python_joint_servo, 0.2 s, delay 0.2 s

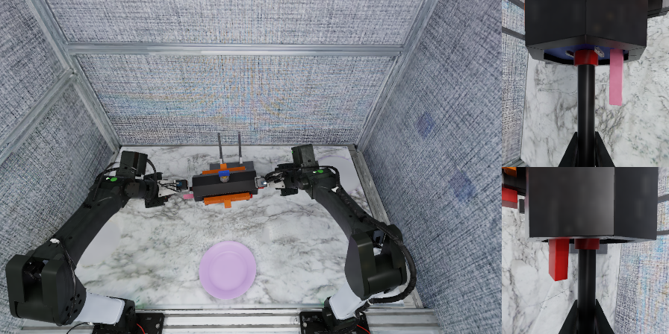R joints 15 93 74 -30 -21 -84, 410 -138 185, 52 49 -70, 76 10 64, 14. L joints -8 84 70 -43 16 75, 362 207 186, 50 -36 -79, -87 -13 -48, 14. Camera -126 -51 887, 65 -1 -76, -1 -100 1
right.servo_j([0.260, 1.625, 1.298, -0.516, -0.358, -1.467])
right.gripper.move(0.014)
left.servo_j([-0.138, 1.458, 1.220, -0.745, 0.287, 1.307])
left.gripper.move(0.014)

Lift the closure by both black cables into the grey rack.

right.servo_j([0.217, 1.890, 1.722, -0.764, -0.380, -1.486])
right.gripper.move(0.000)
left.servo_j([-0.111, 1.791, 1.666, -0.951, 0.333, 1.370])
left.gripper.move(0.000)
